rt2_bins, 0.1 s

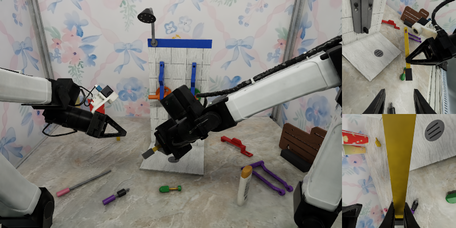R 233 36 140, 57 50 -65, -38 -54 -75, 12. L 239 153 185, 19 -87 -45, -82 -39 42, 40. Camera -317 18 484, 92 -2 -40, -2 -100 1

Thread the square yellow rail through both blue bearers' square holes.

0 129 129 129 129 125 127 254 128 128 128 128 128 128 144
